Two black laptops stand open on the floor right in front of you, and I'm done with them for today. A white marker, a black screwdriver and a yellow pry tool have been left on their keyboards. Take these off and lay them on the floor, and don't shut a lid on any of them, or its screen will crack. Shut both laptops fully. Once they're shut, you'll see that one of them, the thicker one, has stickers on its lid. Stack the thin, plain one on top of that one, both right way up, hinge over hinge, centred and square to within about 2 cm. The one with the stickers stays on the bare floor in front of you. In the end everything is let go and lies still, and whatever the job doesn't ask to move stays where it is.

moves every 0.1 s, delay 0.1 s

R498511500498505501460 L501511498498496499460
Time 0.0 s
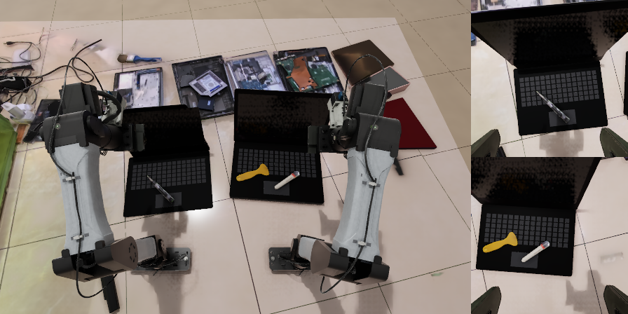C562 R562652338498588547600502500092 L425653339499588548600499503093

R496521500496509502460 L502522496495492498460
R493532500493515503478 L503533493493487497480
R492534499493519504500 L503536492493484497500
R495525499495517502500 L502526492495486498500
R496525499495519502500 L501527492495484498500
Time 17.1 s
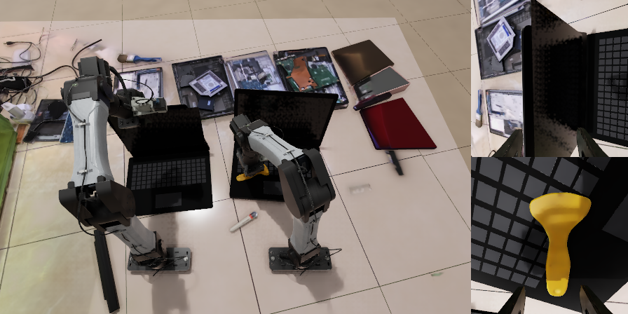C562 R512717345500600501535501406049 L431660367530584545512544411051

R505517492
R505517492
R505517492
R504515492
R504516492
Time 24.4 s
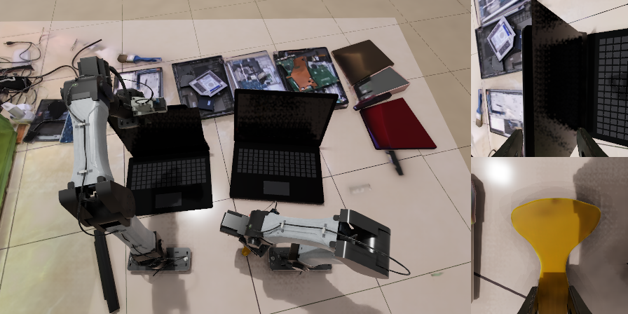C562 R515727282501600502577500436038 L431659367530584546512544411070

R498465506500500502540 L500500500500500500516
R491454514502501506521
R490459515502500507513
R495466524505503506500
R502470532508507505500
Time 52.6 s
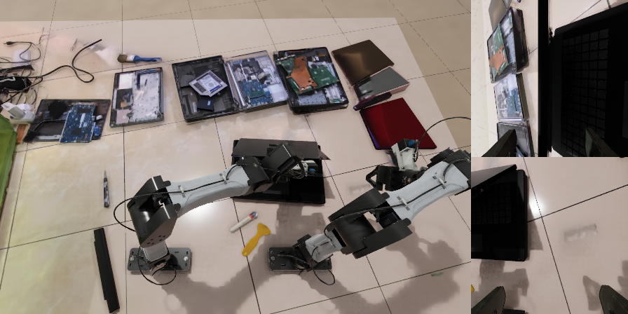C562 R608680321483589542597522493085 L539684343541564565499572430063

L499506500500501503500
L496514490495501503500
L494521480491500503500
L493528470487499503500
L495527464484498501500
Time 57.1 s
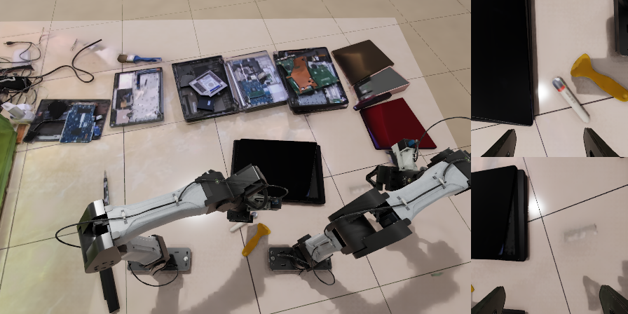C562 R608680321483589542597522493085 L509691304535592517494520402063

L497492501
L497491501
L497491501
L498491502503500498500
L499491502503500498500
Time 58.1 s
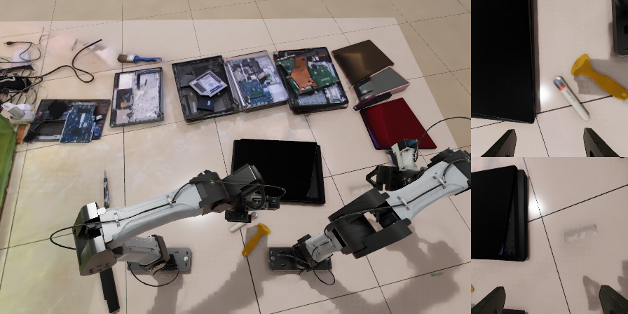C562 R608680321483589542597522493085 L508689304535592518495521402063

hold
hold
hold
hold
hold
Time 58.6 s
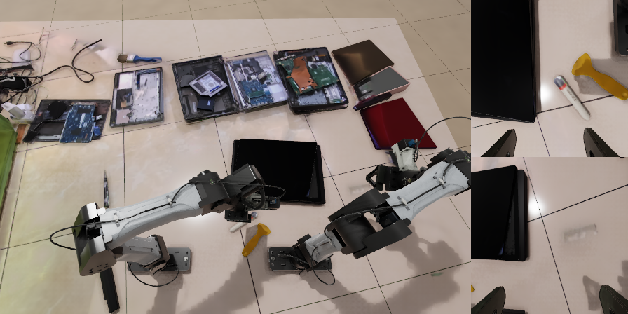C562 R608680321483589542597522493085 L508689304535592519495522403063

hold
hold
hold
hold
hold
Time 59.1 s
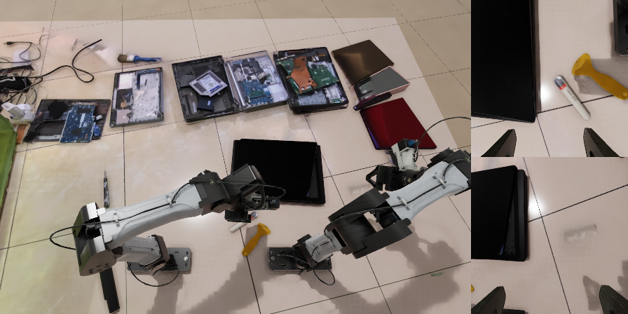C562 R608680321483589542597522493085 L508689304535592519495522403063

hold
hold
hold
hold
hold
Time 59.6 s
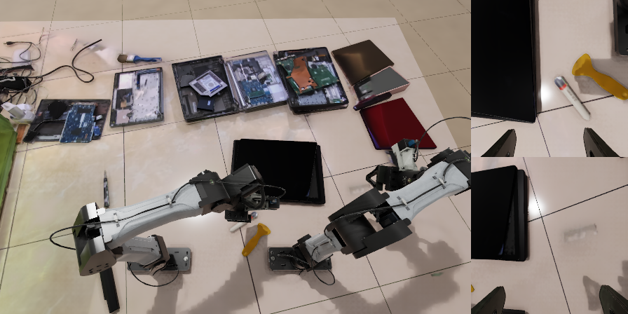C562 R608680321483589542597522493085 L508689304535592519495522403063

done
